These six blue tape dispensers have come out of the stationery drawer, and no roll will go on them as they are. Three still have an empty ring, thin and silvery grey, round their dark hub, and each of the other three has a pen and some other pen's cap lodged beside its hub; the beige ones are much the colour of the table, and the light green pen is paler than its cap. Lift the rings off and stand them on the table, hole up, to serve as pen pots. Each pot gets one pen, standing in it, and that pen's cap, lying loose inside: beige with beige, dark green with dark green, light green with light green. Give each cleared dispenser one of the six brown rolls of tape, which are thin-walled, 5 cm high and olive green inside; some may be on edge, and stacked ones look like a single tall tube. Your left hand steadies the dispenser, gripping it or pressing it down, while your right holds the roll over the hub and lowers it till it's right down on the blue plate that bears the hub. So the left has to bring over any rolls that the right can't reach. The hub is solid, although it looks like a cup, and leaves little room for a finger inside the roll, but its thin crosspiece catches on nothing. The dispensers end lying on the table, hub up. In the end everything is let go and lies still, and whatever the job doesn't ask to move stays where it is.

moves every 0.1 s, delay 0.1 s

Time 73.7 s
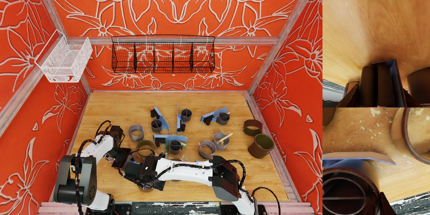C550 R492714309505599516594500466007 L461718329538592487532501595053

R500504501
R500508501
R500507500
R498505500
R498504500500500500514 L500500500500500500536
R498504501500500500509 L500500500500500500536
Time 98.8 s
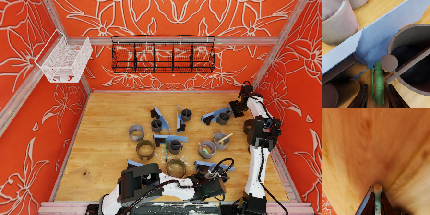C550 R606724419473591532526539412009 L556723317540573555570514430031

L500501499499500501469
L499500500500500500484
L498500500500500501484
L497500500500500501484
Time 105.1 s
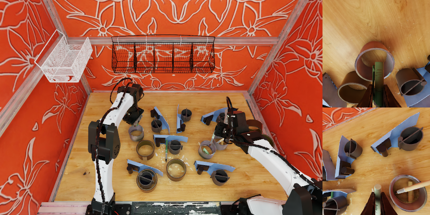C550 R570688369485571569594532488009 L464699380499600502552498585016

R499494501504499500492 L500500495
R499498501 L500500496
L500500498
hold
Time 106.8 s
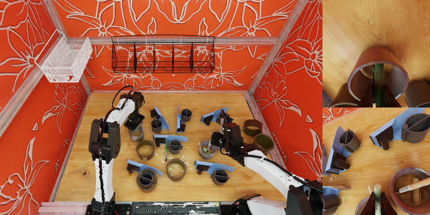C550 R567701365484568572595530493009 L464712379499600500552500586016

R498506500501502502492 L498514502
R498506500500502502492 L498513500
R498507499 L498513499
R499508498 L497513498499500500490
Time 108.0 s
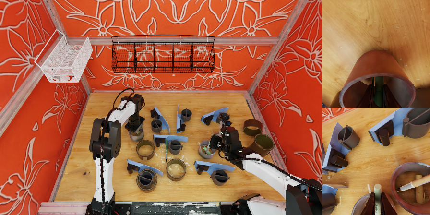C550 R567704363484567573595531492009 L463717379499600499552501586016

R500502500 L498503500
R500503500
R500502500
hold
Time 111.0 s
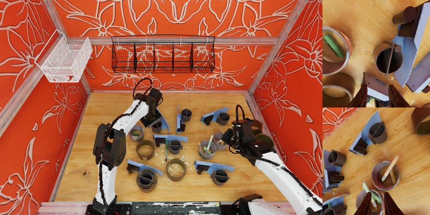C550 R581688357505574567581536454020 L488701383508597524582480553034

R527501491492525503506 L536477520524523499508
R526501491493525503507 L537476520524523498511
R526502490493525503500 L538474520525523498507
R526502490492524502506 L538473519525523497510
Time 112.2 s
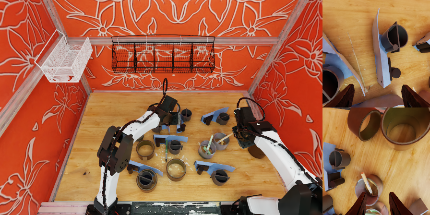C550 R598688354531588537529528409035 L517699389535580548593472478073

R524502485490523501500 L546477514523525495500
R524502484490523501500 L547482513523525495500
R524503482489523501500 L548485514522525495500
R523503482489523501500 L549484514522525495500
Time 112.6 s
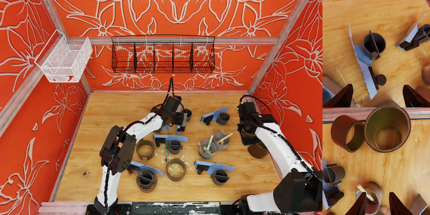C550 R604689353534591524507523403035 L527698391548573550585476453075

R523503482489522501500 L550480514523525494500
R523504481488522502500 L553475515524525493500
R523504480488522502500 L554472515525525492500
R522505481488522502495 L556474515524525492500
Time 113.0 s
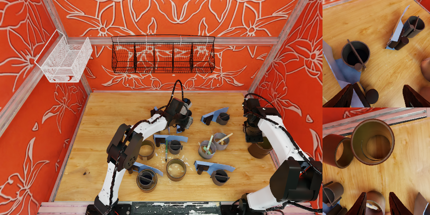C550 R612689352536593509482516403035 L539701392560566545570484430075

R521506480488521503495 L556479514523525493500
R521507481488520504500 L556484515522523493500
R520507481489518504500 L553487514520521493500
R513506482490513503500 L542485511517516493500
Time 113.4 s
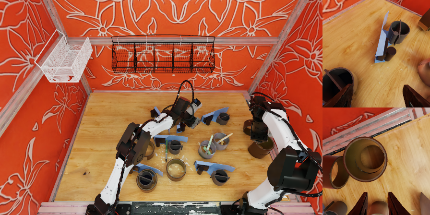C550 R619690352535594498464511407031 L550704396569561540555492417075

R508506482491509503500 L533487509513511493500
R505506483492506503500 L526488508511508493500
R505506484492505503500 L525489509510506493500
R504506485492504502500 L524490508509505493500
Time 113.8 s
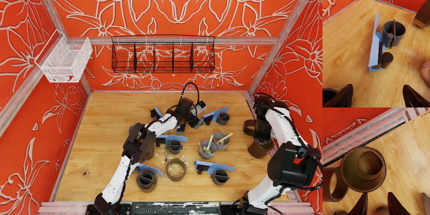C550 R623692350533594492455508411031 L557708397572559536546496412075

R503506486493503502500 L523489507508504493500
R502505486493503502500 L522486507508504493500
R503505486493503502500 L521483508508504493500
R503505486493503502500 L520483508508503493500
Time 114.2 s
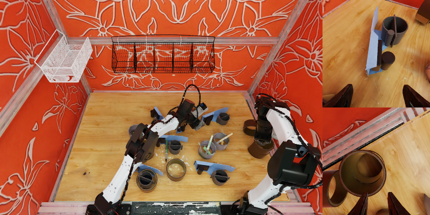C550 R624693350532594490453507412031 L559712398573559535545497411075

R502505486493502502500 L519485507507503494500
R501505487494502502500 L518487505507503494500
R500504487494502502500 L517486504506503494500
R500504487494501502500 L515484503506503494500
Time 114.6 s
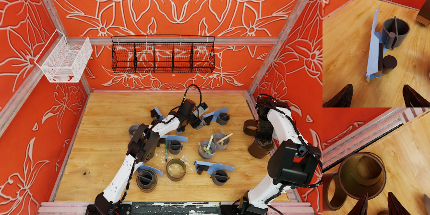C550 R625693350532594489452506413031 L561713399573559535545497411075

R500504488494501502500 L515482503506503494500
R500504488494501502500 L514480503507503494500
R499504488494501502500 L514481503507503494500
R498503490495500502500 L514481503506502494500
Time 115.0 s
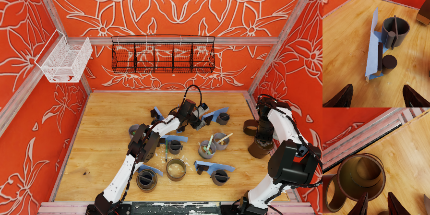C550 R625693349531594488451505413031 L561713399573559534544497410075

R498502492496500501500 L513483503506502494500
R499502495497500501500 L510485504505501495500
R499502497 L505491503503501497500
R500502498 L501496503
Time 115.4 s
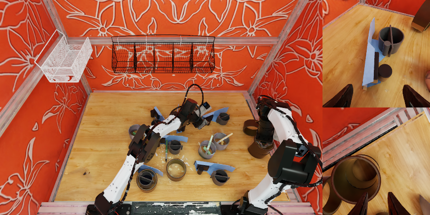C550 R625694347530594484451501413031 L564709399576554535542499409075

L499500502
L499502501
L499502500
L499502500
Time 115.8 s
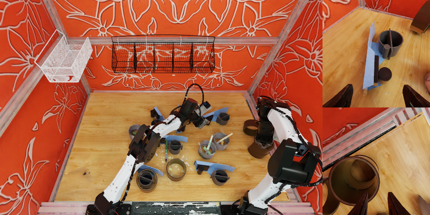C550 R625694346530594483451500413031 L565709400577553535542500409075

hold
hold
R503507501501500499500 L505506501
R505513502502499499500 L510510502499500501500
R506512503 L509511502
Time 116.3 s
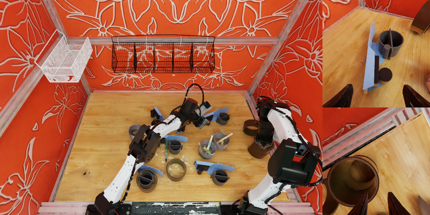C550 R625696345529594482450499413031 L566709401578552536542501409075

R506510505503499499500 L508514501498499502500
R506508506504499499500 L507514500497499503500
R505507504503499499500 L506510501497499503500
R505507504503499499500 L505510501497499503500
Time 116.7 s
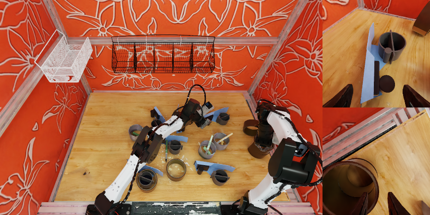C550 R626700345529594482450499413031 L569711402578551535541501409075

R504505504503499499500 L503511500497498503500
R504505504502499499500 L503512500497498503500
R504505502 L503512501497498503500
R504505501 L504510502498498502500
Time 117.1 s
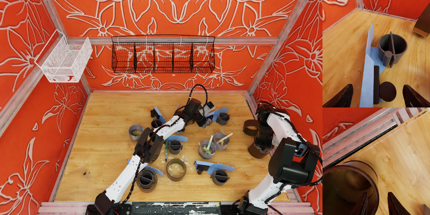C550 R627702344529594482450499414031 L572712403579551535540501408075

R503505500 L503508502498498502500
R502501503 L500508500498498502500
R502498505 L498507499498498502500
R502496505 L497507498498498503500
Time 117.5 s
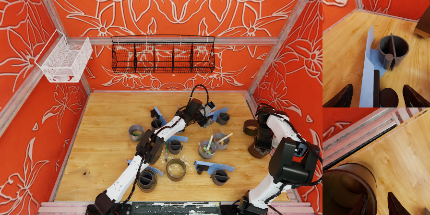C550 R627705343529594481449498414031 L573713404579550535540501408075

R502496504 L497507498498498503500
R502496504 L497507498497498503500
R502496503 L497506498497498502500
R501496502 L498505499498498502460
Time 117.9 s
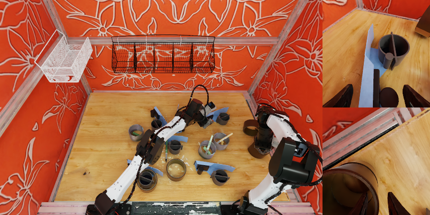C550 R627705344529594482450499413031 L573713403578552535540501409075

R501496502 L498503500499499501460
R501497501 L498502500499499501460
R501497501 L498502500499499501460
L498502500499499501460
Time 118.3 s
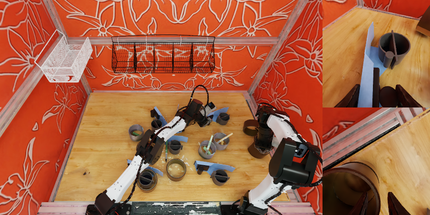C550 R627704344530594483450500413031 L573714403578552535541501409053

L498502500499499501460
L499502499
L499502499
L499502499
L499502499
L499502499
L499502499
L499502499
L499502499
L499502499
L499502499
L499502499
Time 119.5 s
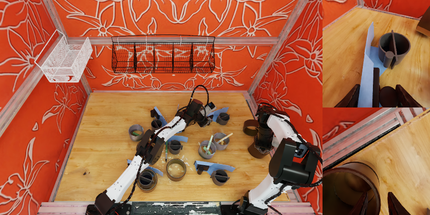C550 R628704344530594484450501413031 L573714403577552536542501409053

L499502499
L499502499
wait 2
R500500499499500500470 L499502499
R500500499499500500470
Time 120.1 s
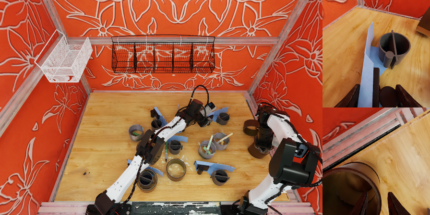C550 R628704345530594484450501413021 L573714403577552536542501409053

R500501499499500500489 L499502499
R499501500499500501494
R500501500499500501494 L499502500
R500501500500500500494 L499502500
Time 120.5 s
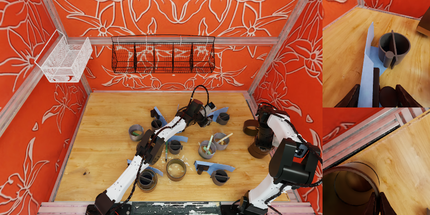C550 R628703345530594483450501413007 L573714403577552536542501409053

R498488496
R497475492
R497462492
R497454492502500500494
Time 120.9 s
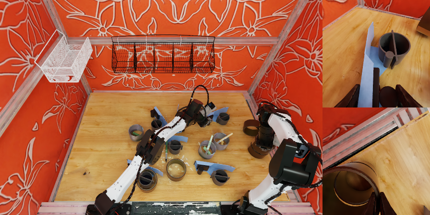C550 R628698344530594484450501413007 L573714403577552536542501409053

R497457492
R496462490
R495467498498496501494
R493469506498492500494
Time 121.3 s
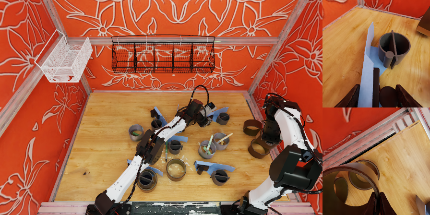C550 R628684344532594488451505413007 L573714403577552536542501409053

R489481520498486500494
R484495531497480500494
R487506528496483501494
R487510531496481500494
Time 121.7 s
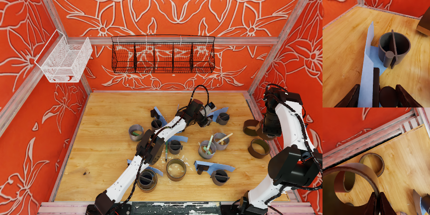C550 R625677350533594493462507408007 L573714403577553536542501409053

R487508536498478500494
R483507542498474499494
R482507545499472499494
R483507544499472499494
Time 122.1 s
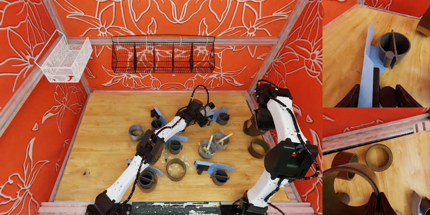C550 R619679361534594498486503401007 L573714403577553536542501409053

R484507543499472499494
R484507543500472499494
R483508544500472499494
R482510545501472500494
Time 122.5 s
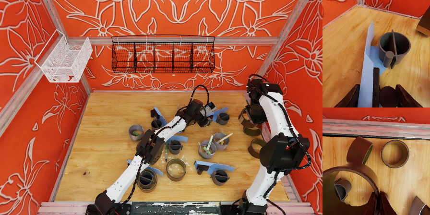C550 R615679370535594505510502400007 L573714403577553536542501409053

R480512547501471500494
R479516548501472501494
R477520550502472501494
R477524547502474502494
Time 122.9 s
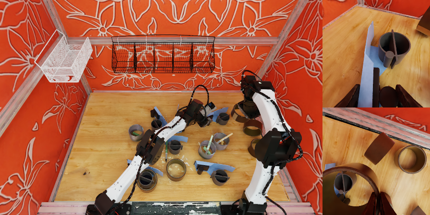C550 R611683383534593513538500408007 L573714403577553536542501409053

R479525542503478502494
R482522537503482503494
R485517530504486503494
R487518524503490503494
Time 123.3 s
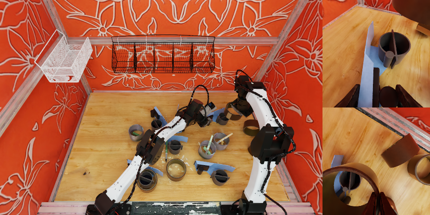C550 R608689390531593518554498416007 L573714403577553536542501409053

R488518519503492503494
R488520516502494503494
R489523513501495503494
R489523512501495503494
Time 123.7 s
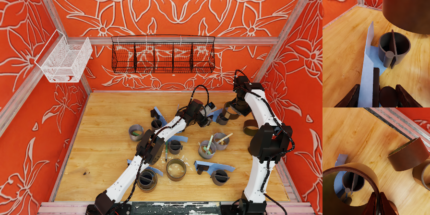C550 R607690393530593520558499418007 L573714403577553536542501409053

R489523512501495503494
R489522512501495504494
R489519512501496504494
R489517511501496504494
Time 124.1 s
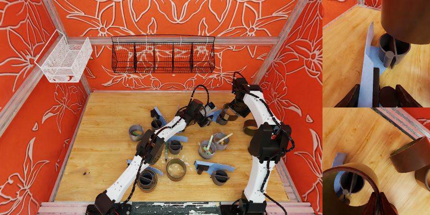C550 R607693393530593520559499419007 L573714403577553536542501409053

R490516510501497503494
R490515509501497503494
R490514509501498503494
R491514509501498503494
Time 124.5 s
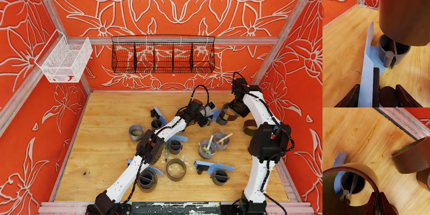C550 R606694393529593521560499420007 L573714403577553536542501409053

R491514509501498503494
R492512507500498503494
R494508505
R497503503
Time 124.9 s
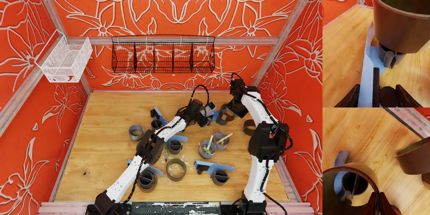C550 R605697395527594521561500421007 L573714403577553536542501409053

hold
hold
R501498499
R501498499
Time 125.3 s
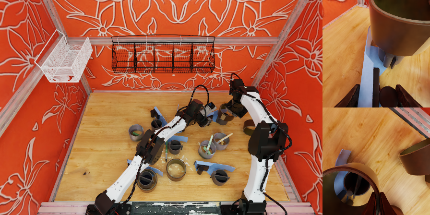C550 R604698396526594522562501421007 L573714403577553536542501409053

R501498499
R501498499
R501498499
R501498499
R501498499
R501498499
R500507503501499499494
R499515508503497498494
R499524507502497499494
R500526505502498499494
R500521506503499499494
R500518506503499499494
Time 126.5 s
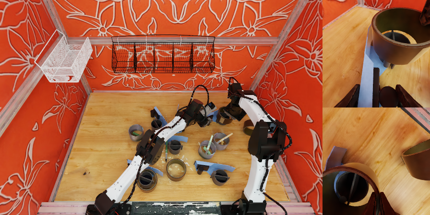C550 R604706395526594521564499423007 L573714403577553536542501409053

R500515506503500499494
R501513505503500499494
R501512503
R501509503
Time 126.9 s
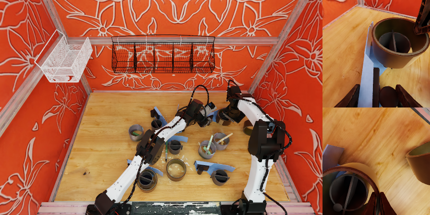C550 R604710396526594522564500423007 L573714403577553536542501409053

R501508502
R501507501501500499494
R501510499
R501508499
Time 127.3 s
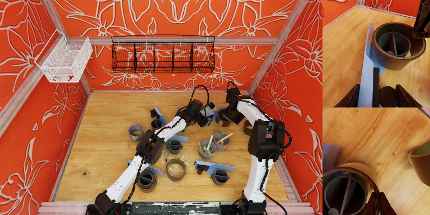C550 R604712395526594522564500423007 L573714403577553536542501409053

R501506500
R501503501
R501501502
R501501502
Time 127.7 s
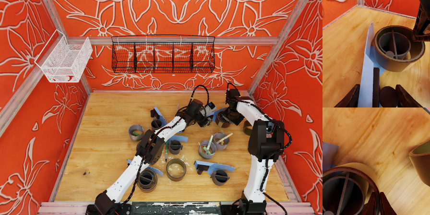C550 R604714395526594522564500423007 L573714403577553536542501409053

hold
hold
hold
hold
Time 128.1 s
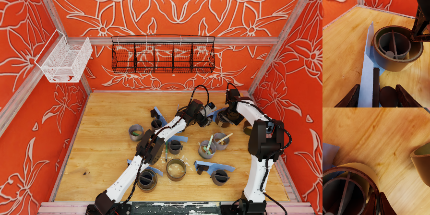C550 R604714395526594523564501423007 L573714403577553536542501409053

hold
hold
hold
hold
